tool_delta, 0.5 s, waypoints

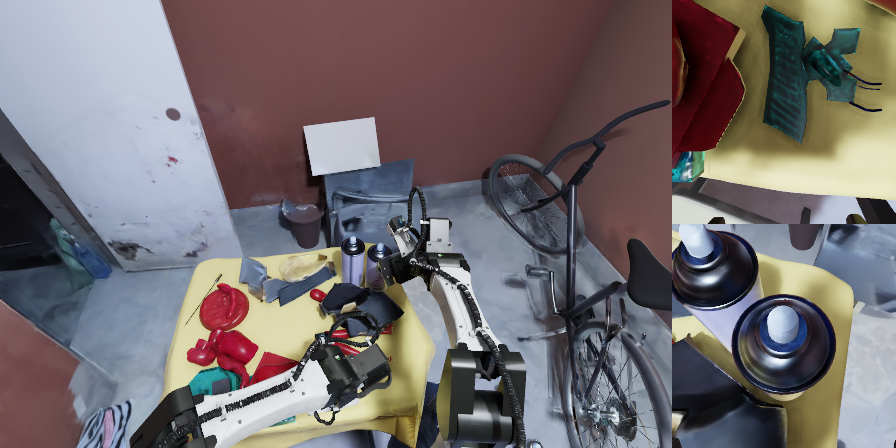R 142 693 536, -32 71 62, 89 0 46, 94. L -33 790 251, -14 95 27, 97 8 23, 53. Camera 889, -1 72 70, 100 2 0

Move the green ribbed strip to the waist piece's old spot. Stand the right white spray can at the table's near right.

R497501501500499500499 L496500511503505500501
